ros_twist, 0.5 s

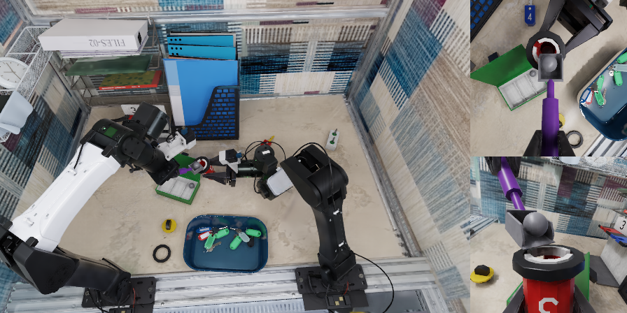R 316 44 141, 2 100 5, 98 -3 18, 40. L 251 125 241, 23 -30 -93, -79 -61 1, 16. Camera -148 -19 889, 56 -3 -83, -6 -100 0

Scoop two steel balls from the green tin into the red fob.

right_twist: {linear: {x: 0.000, y: 0.000, z: 0.000}, angular: {x: 0.00, y: 0.00, z: 0.00}}
right_gripper: {position: 0.000}
left_twist: {linear: {x: 0.001, y: -0.001, z: 0.002}, angular: {x: 0.02, y: 0.01, z: -0.01}}
left_gripper: {position: 0.000}
